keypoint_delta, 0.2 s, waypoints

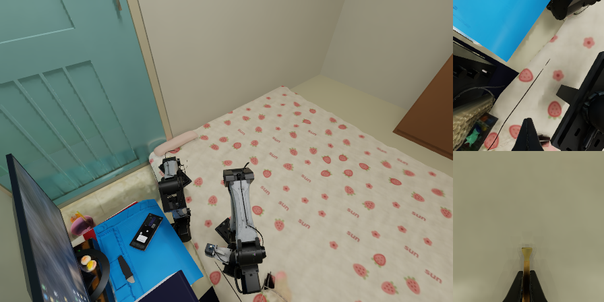R -311 1215 436, -51 81 -28, -54 -5 84, 9. L -3 902 239, -40 91 13, 30 0 95, 0. Camera 997, 0 74 67, 100 0 0

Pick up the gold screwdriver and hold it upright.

R504489492476485501486486486 L500500500
